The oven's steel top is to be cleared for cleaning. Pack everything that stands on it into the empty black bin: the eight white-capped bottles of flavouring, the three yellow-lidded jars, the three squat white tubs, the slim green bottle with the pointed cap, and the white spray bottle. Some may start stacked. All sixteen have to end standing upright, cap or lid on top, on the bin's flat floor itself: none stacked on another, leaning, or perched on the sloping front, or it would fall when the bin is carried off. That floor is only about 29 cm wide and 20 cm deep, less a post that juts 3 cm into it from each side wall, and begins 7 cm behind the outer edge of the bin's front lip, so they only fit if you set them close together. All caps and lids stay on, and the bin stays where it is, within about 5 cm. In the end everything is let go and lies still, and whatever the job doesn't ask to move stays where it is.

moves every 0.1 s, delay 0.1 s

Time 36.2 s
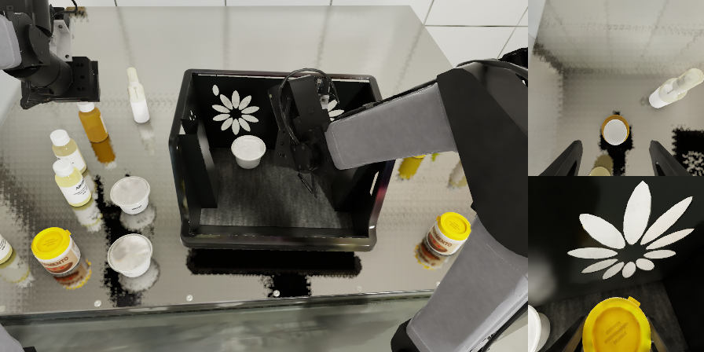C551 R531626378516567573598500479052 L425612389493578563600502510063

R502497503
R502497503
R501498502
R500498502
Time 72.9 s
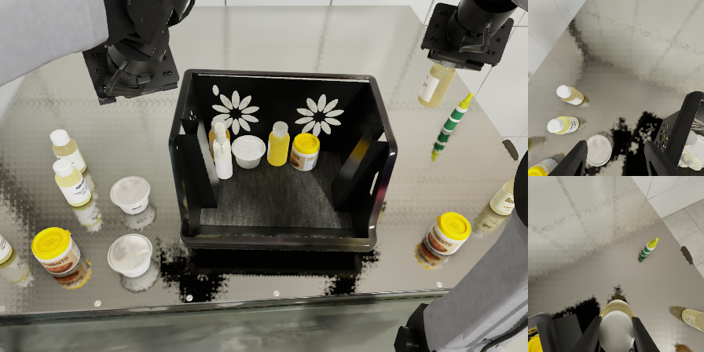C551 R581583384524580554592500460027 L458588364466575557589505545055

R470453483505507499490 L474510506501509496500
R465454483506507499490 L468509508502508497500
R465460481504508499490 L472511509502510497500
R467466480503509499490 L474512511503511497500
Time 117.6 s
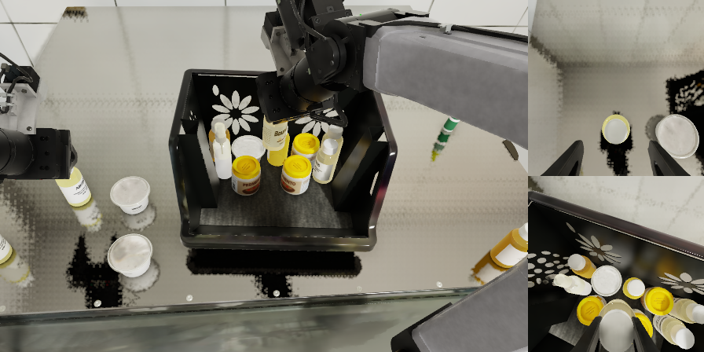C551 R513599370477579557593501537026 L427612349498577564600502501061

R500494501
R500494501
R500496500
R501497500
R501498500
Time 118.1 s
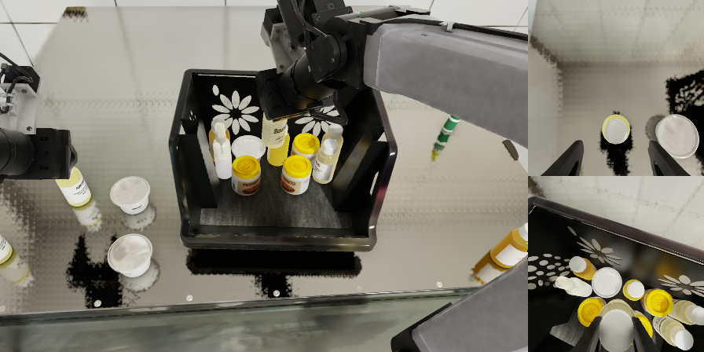C551 R513598370477579557593501537026 L427612349498577564600502501061

R501498499
R500498499
R500498499
hold
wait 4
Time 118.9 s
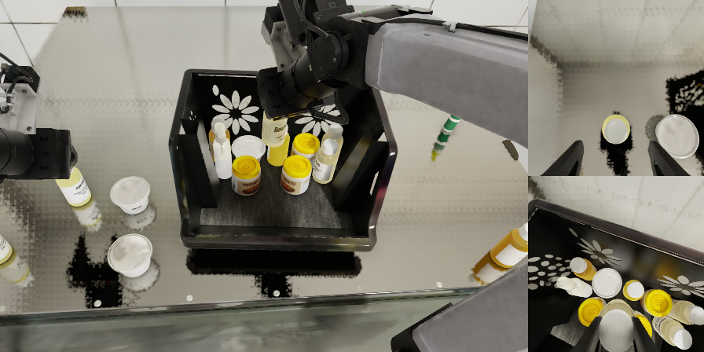C551 R513597370476578558593501537026 L427612349498577564600502501061

hold
R500507500 L500506502
R500513499 L500511504
R500519499 L499517507
R500526498 L498520511
R501530497 L498518512
R500530498 L498514513
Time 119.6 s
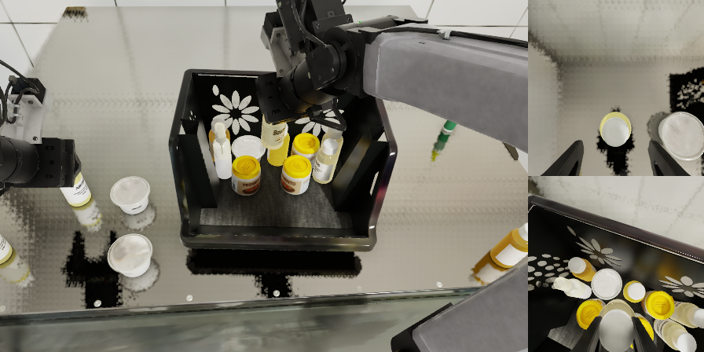C551 R513600371476578558593501537026 L427617348499579561600501501061

R500530499 L498509513503499501500
R500531499 L498508513503499501500
R500533499 L498505510503499501500
R500534499 L497503508
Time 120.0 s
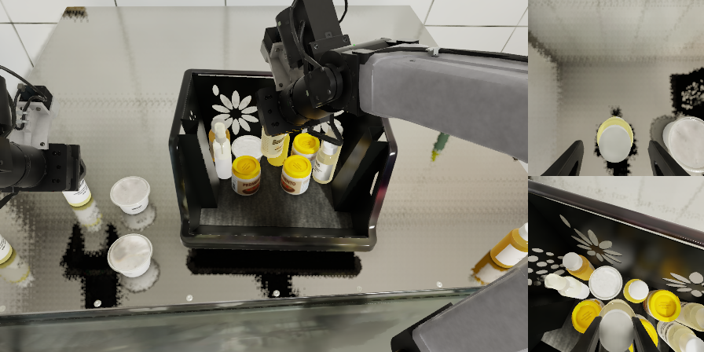C551 R513605370476577559593501537026 L427621350499579562600501500061

R500536500 L498501507
R500537499497500499490 L498500506
R500535499496500498490 L498501505
R500534498496500498490 L498501505
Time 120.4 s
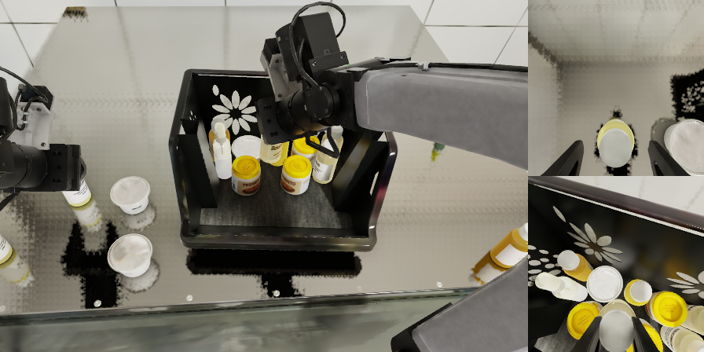C551 R512609371475576560593501537026 L427621351498578563600502501061

R500532498496500498490 L498502504
R501533497496500498490 L499501503
R502533496495500498490
R502533496495500498490
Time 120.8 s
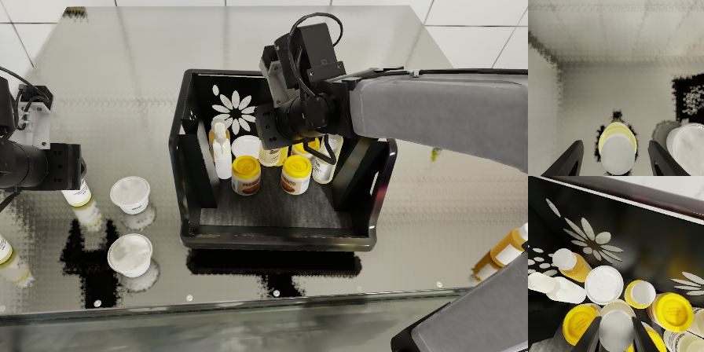C551 R512612371475575561593501537026 L427622352498578563600502501061

R502532496495500498490
R502534495495500498490
R502533494494500497490
R502533493493500497490
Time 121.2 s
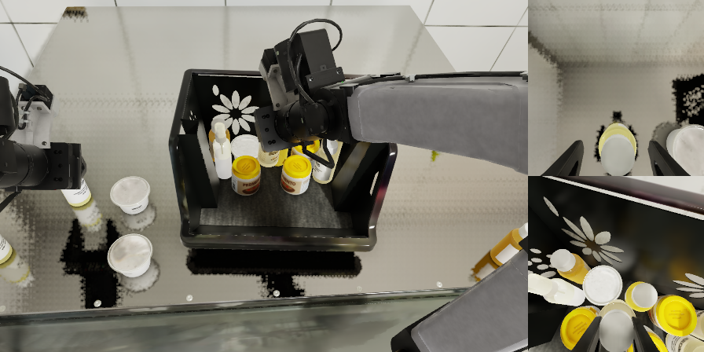C551 R512613372474574562593501537026 L427621352498577563600502502061

R503532493493500497490
R503532493493500497490
R503532493493500497490
R503532493493500497490
R503531492493500496490
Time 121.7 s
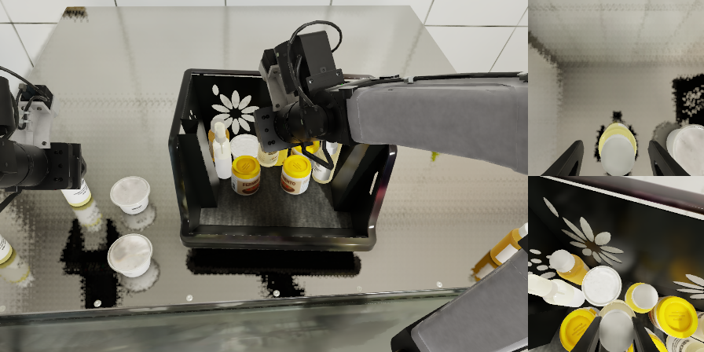C551 R512613372474573563593501537026 L427622352498577563600502502061

R504530490492500496490
R506529488491500496490
R507529488490500495490
R506529487490500495490
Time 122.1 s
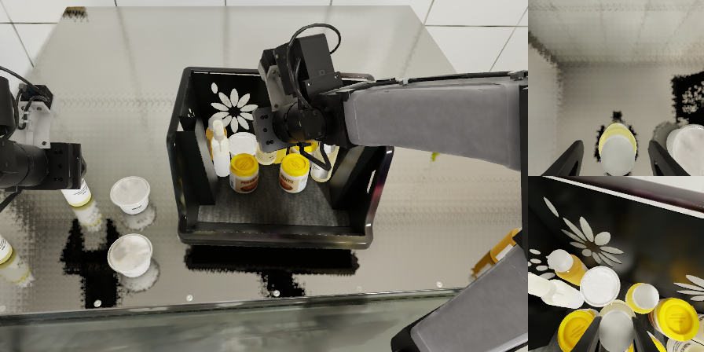C551 R511613374473572564593501537026 L427622352498577563600502502061

R506529487490500495490
R506529487490500495490
R507529487490500495490
R506529487490500495490
R507528487490500495490
R500500500500500500490
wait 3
R501502496495500498490
R503502493491500496490
R503502492489500495490
R503502493491500496490
R503501494494500497490
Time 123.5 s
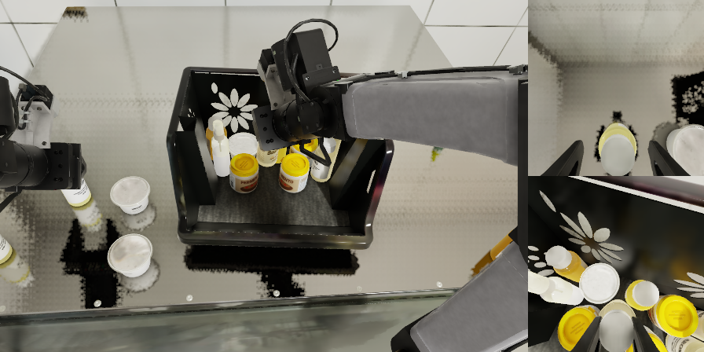C551 R511614373475575561593501537026 L427622352498577563600502502061

R502500495496500498490
R501499497497500499490
R501497498
R500497499
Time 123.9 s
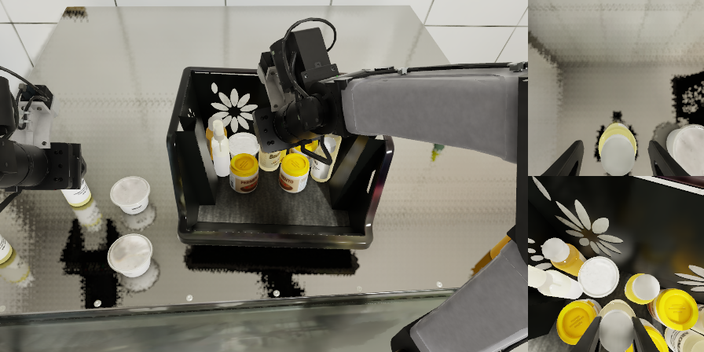C551 R512615372476578558593501537026 L427622352498577563600502502061

R500497500
hold
hold
hold
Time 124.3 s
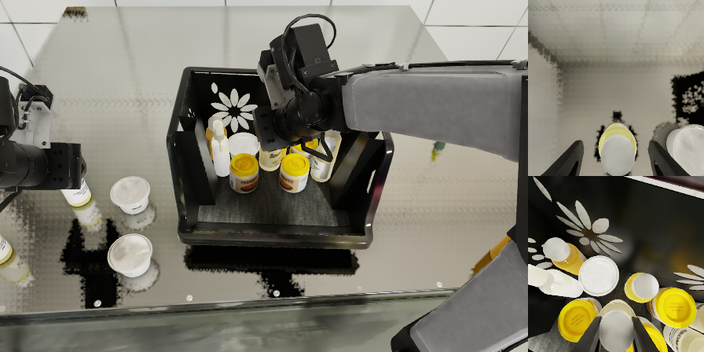C551 R512614372477578558593500537026 L427622352498577563600502502061

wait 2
R499505501
R498509502
R498511502
R498513502
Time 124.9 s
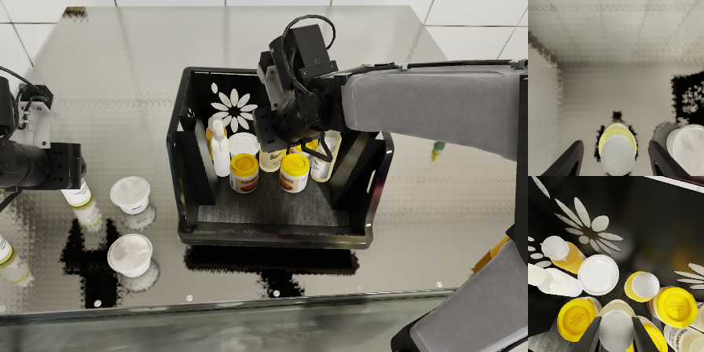C551 R512615371477579557593500537026 L427622352498577563600502502061

R498512502
R499513502
R499513500
R500515499
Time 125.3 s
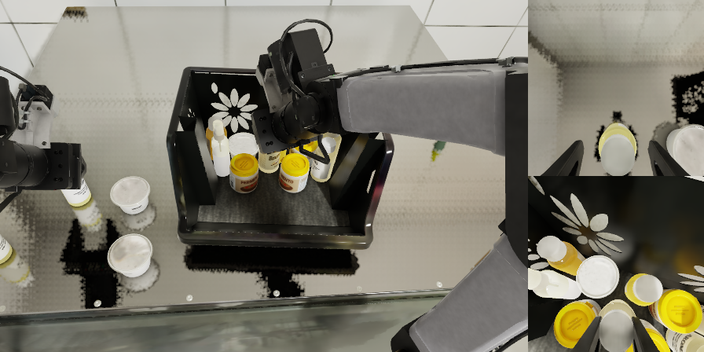C551 R512617372477579557593500537027 L427622352498577563600502502061

R500515499
R500514499
R500512499
R500509499
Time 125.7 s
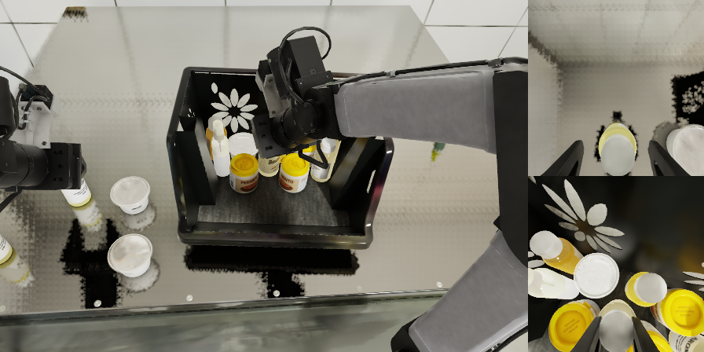C551 R512619372477579557593500537027 L427622352498577563600502502061

R500508499
R500508499
R500509498
R500507498
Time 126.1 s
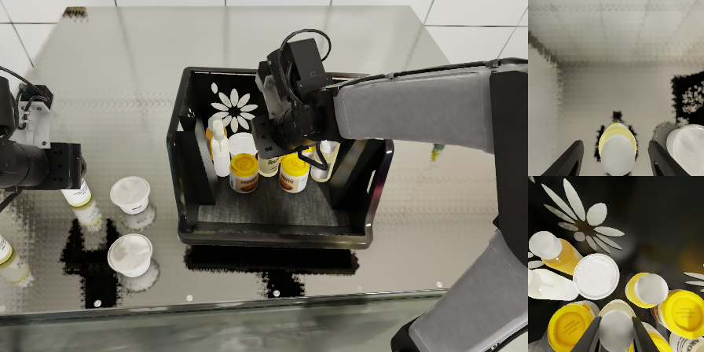C551 R512620372477578557593500537027 L427622352498577563600502502061

R500503500
hold
hold
hold
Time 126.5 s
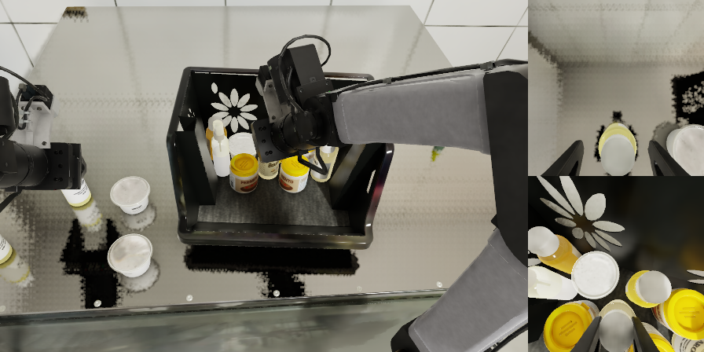C551 R512621372477578558593501537027 L427622352498577563600502502061

hold
hold
R500501499499500500514 L500500500500500500460
R500501499499500500513 L500500500500500500460
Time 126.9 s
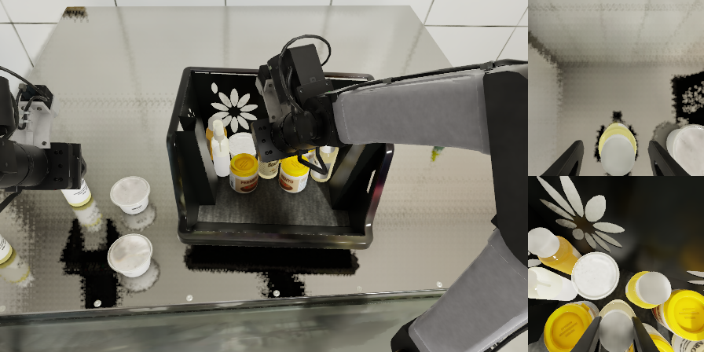C551 R512621372476578558593501537027 L427622352498577563600502502052

R500501499500500500512 L500500500500500500460
L500500500500500500474
R501502498 L500500500500500500474
R501502498 L500500500500500500474
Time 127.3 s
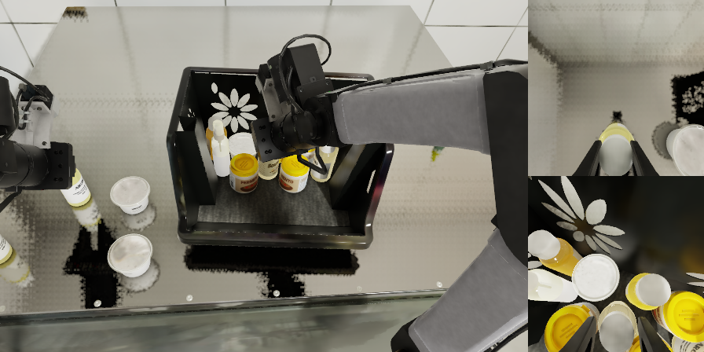C551 R511620373476577559593501537038 L427622352498577563600502502027

R502494495 L500492500
R503485493 L500483500
R506474487499501500500 L504470497500502500490
R510462480499502500500 L508457495502503500490
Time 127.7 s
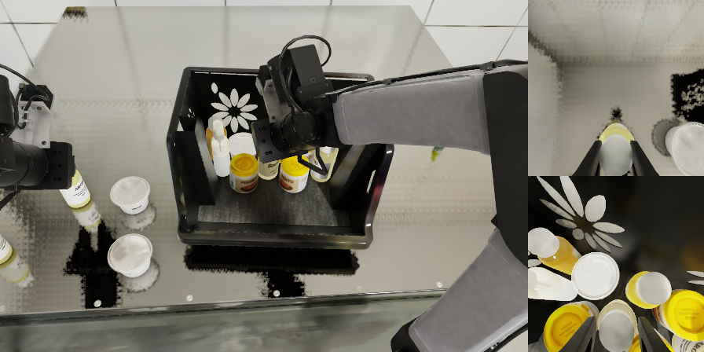C551 R512621372477578558593501537038 L427621351498579561600501502027

R514455475500504500500 L516448490503506501490
R517455471500506500500 L523446485503509501490
R523462469500508499500 L529454480501512501490
R527467467499509499500 L531463477499513500490
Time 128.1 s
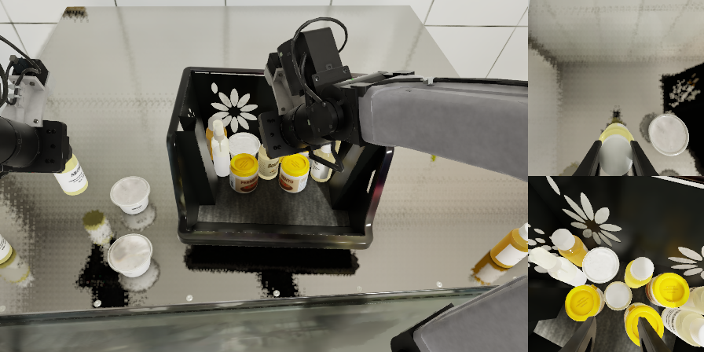C551 R515610365476577559594502535038 L431608349500579562600502497027

R532472466498510498500 L534469475498514500490
R535479464497511498500 L536470475499514499490
R538485463496512497506 L538471476500514499490
R541490463495513496506 L538472477501514499490
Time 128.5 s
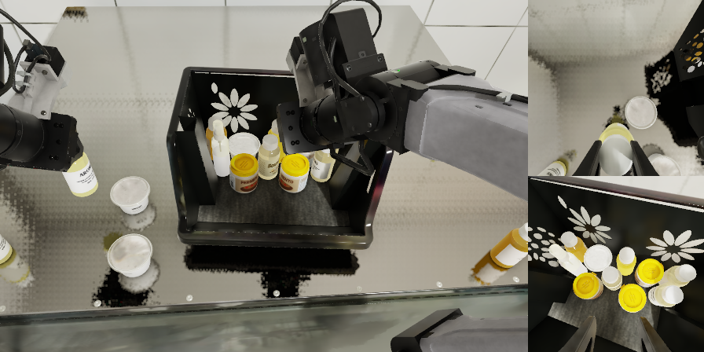C551 R521599357479575563596503528040 L440600342507581558599502486027

R544493464495514496505 L539474478501515499490
R547495465495514496500 L539477478501514499490
R551497467496515496500 L539479479501514500490
R551498467496515496500 L539481479501513500490
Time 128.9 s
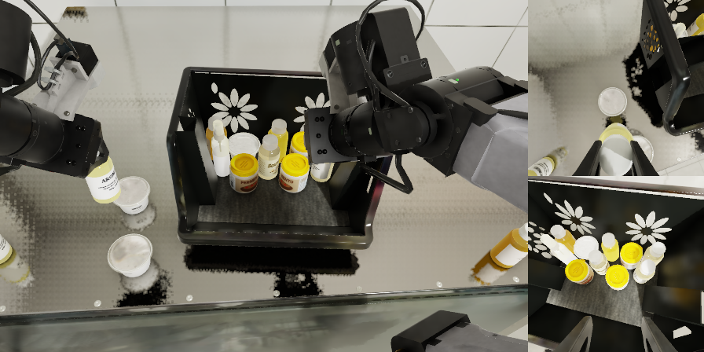C551 R531595349486575564598504518045 L452595336516582554595501470027

R551500469495515497506 L538482482501511500490
R550502470495514497506 L536484484502509499490
R550504471495513497506 L536486487503509499490
R546506470495511497500 L536487489503508499490
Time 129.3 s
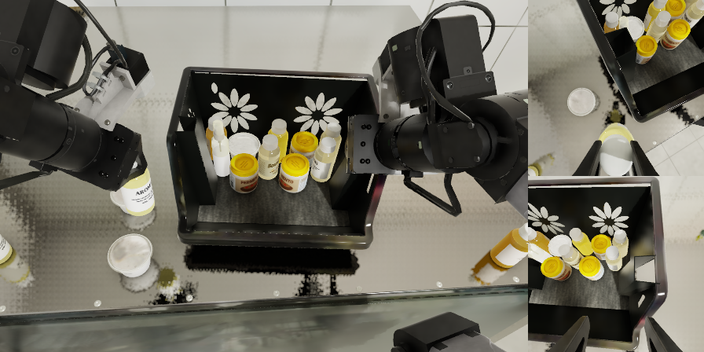C551 R546593342497575566600503501051 L467593330525584548589501454027

R544506472495509497500 L537488494503508499490
R541507473495507498500 L538490498504508498490
R539508475495506499505 L538495505504508498490
R536509477495505499505 L539498509504509498490
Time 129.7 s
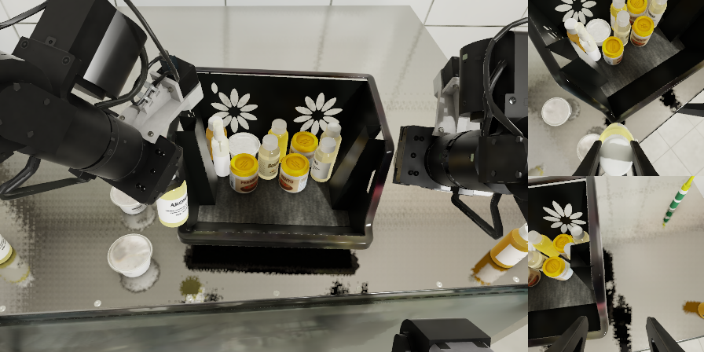C551 R562593337509576565599502484054 L479593325530585543581500442027

R533509479496503500505 L541497517506509496490
R531509482496502500500 L544494523509510495490
R530510484497501500500 L545493527510510493490
R528510487498500501500 L547493529510512492490
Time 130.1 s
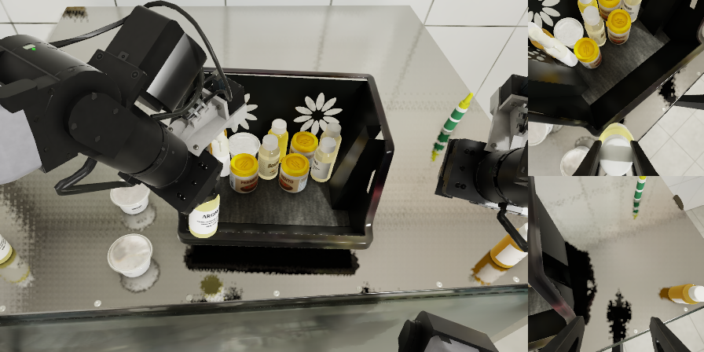C551 R578595332519577561595500470059 L490598326533587537574500433027

R529510489499500501500 L547493531511513492490
R530510493500500501500 L548494530511514491490
R531511497501500500500 L550494529510515490490
R532510500502500499500 L551495528510516490490
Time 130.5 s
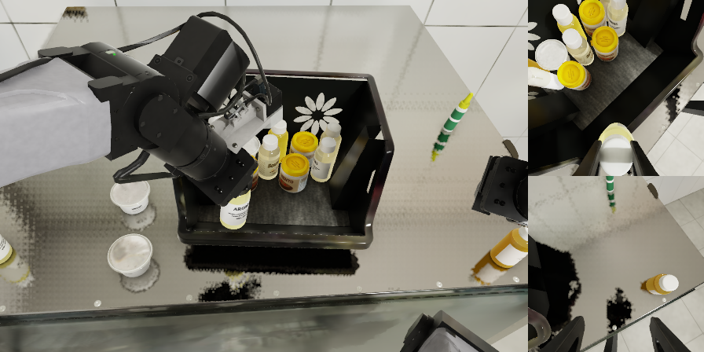C551 R590598327524579556592501460059 L500603333537586535568501427027

R533510502503500498500 L551495529510516490490
R535510503504501498500 L552496527510516490490
R534512503504501497500 L551498527509516489490
R531513504504501497500 L549498525509515489490
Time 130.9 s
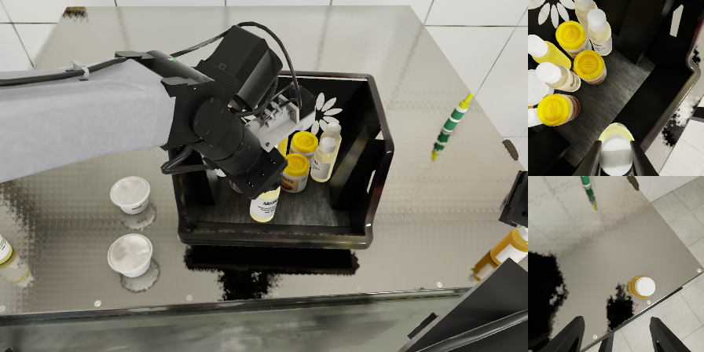C551 R602605325526581553589502454059 L511609340542585532559501419027

R520506505504499496500 L539493520508512490490
R515503505504498497500 L535492517508511491490
R511501505504498497500 L532491516508510491490
R509503503503499498500 L531493516507509491490
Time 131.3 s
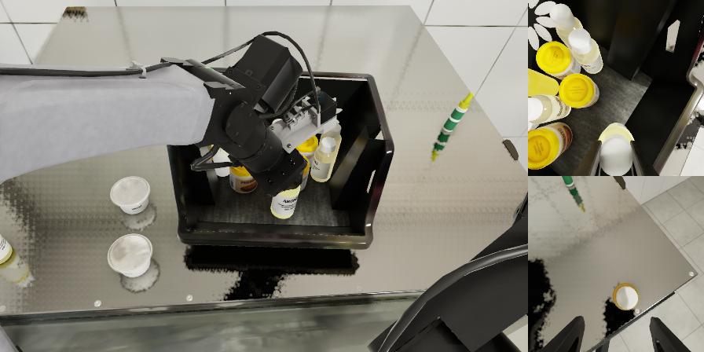C551 R609609325528580553588501452059 L519613345547583529552500415027

R505503502503498499500 L527493513506508492490
R504503502503498499500 L524493512506507492490
R503503502502498499500 L523491511506507492490
R502504503 L522491511506506492490
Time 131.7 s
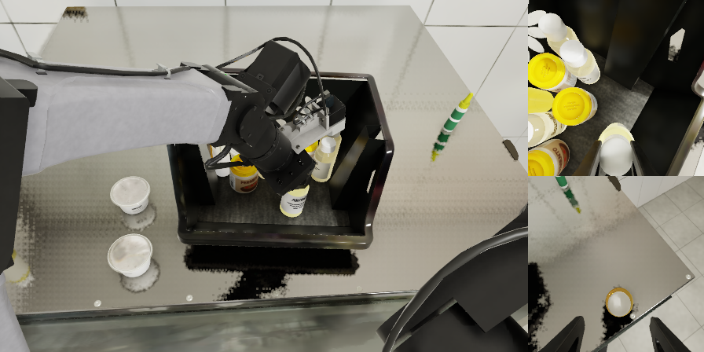C551 R611611326530579553587500451059 L523616347549583528549500413027

R502503503 L521490510506506492490
R501501502 L520491510506506493490
L520491510506505493490
L519492511505505493490
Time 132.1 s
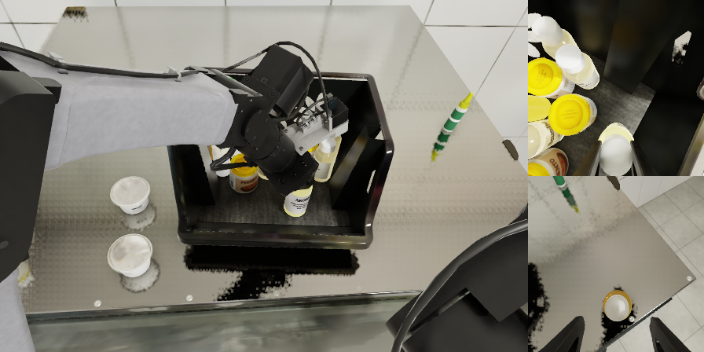C551 R612612326530579554587500451059 L525618349550582528548500412027

R498499501 L518490509505505493490
R498499500 L516488508505505493490
R498499500 L515486507506504493490
L515485506505504493490
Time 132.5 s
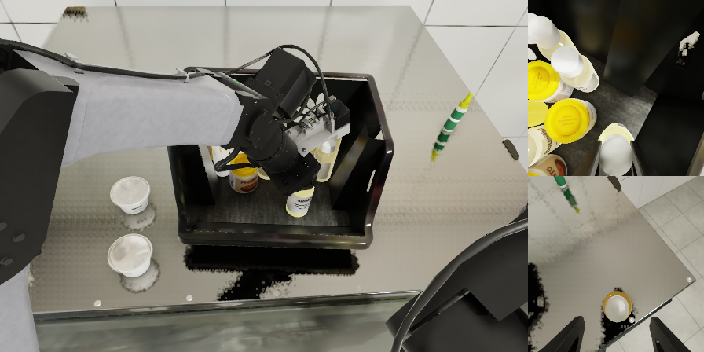C551 R612612326530579554588500452059 L526620349550582527547500412027

L514485506505504493490
L514486506505504493490
L513487505505504494490
L509490504504503495490
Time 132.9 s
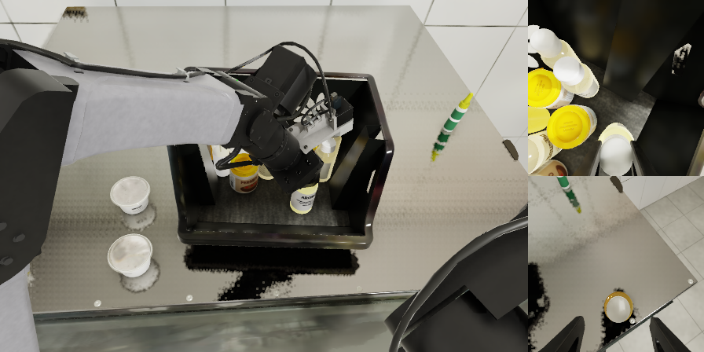C551 R612612327529578555588500453059 L527618350553580528546501411027

L506494502502502497490
L502498500
hold
hold
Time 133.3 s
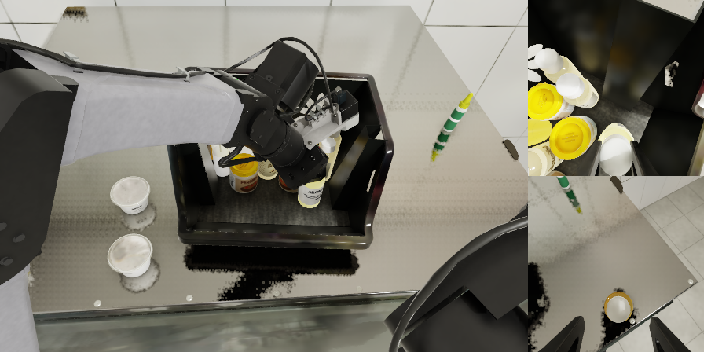C551 R612612327529578555588500453059 L530616351557577529544502410027

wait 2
R501508502 L502503504
R502516503 L505505508
R503515504 L505505508
R506513507 L506507510
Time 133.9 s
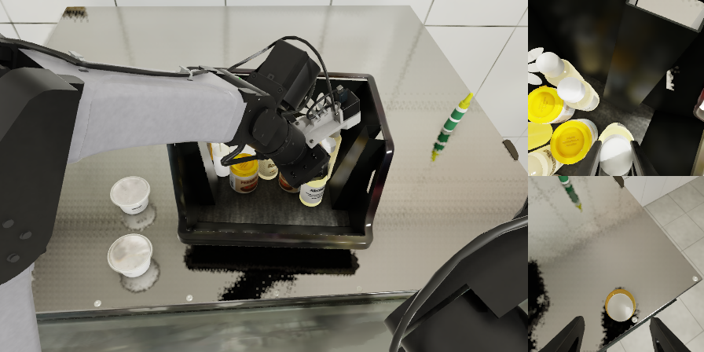C551 R611615326528579555588501453059 L531616352557577529544502410027

R508511509 L505508511
R508512509 L506507512
R507511508 L505507510
R507509508 L504507508
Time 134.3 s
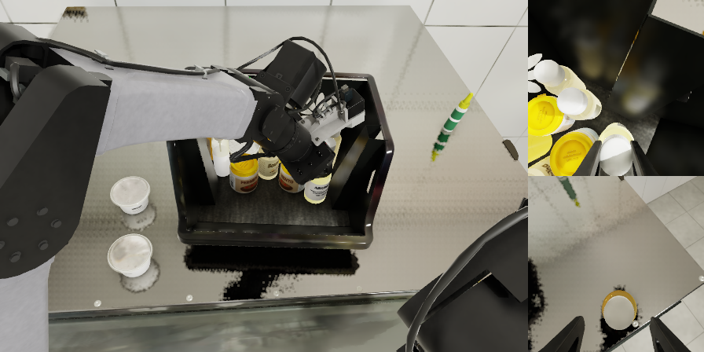C551 R612619327528579555588501453059 L533618355557577529543502410027

R507508508 L504506507
R506507507 L502505505
R505505506 L502506506
R504502505 L502506507
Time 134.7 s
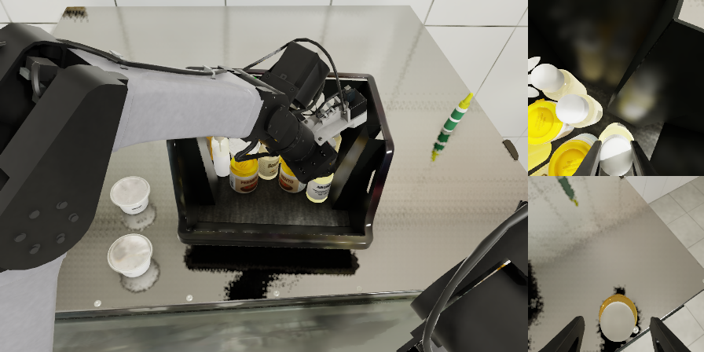C551 R613621327528578555589501454059 L534619357557577528543502410027

R504502505 L502506507
R503502504 L501505504
R503502503 L500503503
R503501501 L500502502
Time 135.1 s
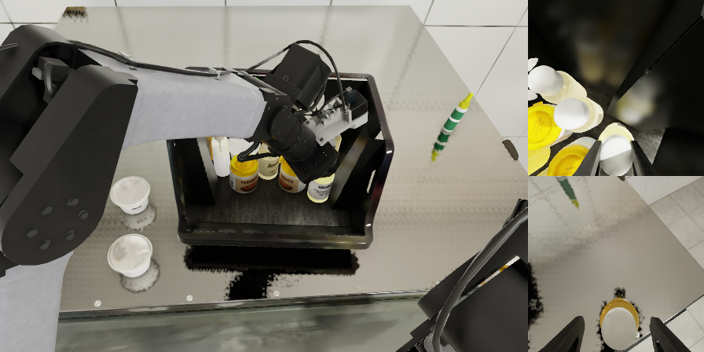C551 R613621329528578556589501454059 L535620357557577528543501410027

R503500500 L500502502
L500502502
L500502502
L500502502
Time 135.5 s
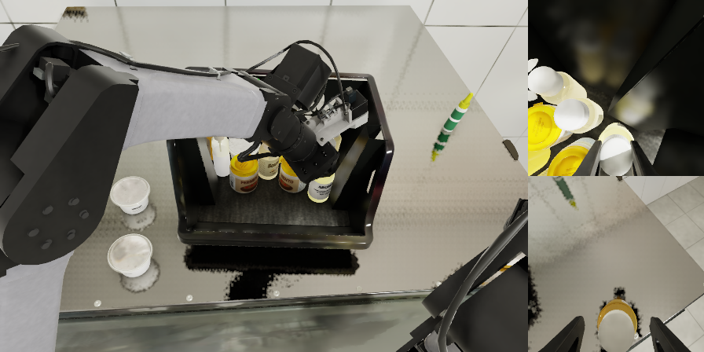C551 R613622329529578555588501453059 L535621358557577528543502410027

hold
hold
hold
hold
R500499500501500500460 L499500500500500501514
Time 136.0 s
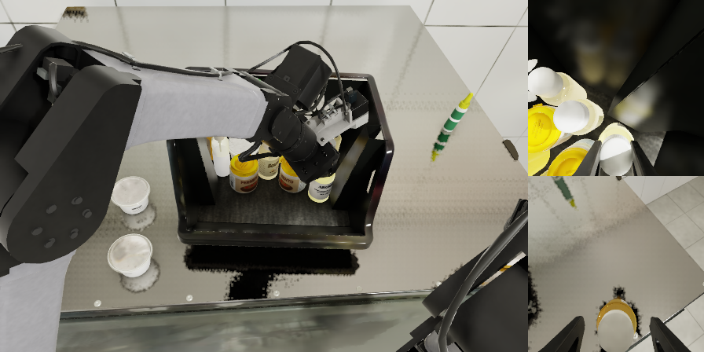C551 R614622329529578555588500453059 L535621358557577528543502410027

R500499500501500500460 L499500500500500501513
R500499500501500500460 L499501500500500501512
R500499500500500500474 L498503499
R500499500500500500474 L496505498
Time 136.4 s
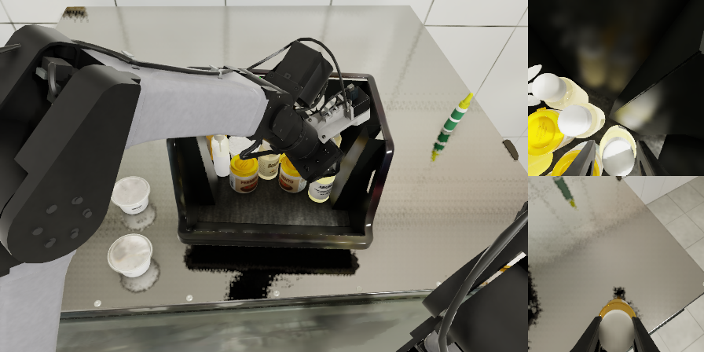C551 R614622329529578555588500453027 L536620359557577529543502410039

R500499500500500500474 L497505498
R500491500 L494497496
R500482500 L492489495
R490471501500498500490 L484483489498497502500
R482461501500496500490 L475476483498495503500
R471458501500494499490 L466472476498492503500
